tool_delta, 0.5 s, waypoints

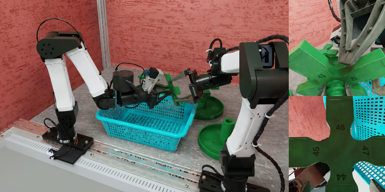R 111 419 792, -87 41 26, 32 89 -33, 76. L 83 439 825, 92 4 39, 37 22 -90, 23. Camera 618, 0 49 87, 100 1 0

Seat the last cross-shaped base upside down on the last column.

R501501500500499500458 L500500500500500500477
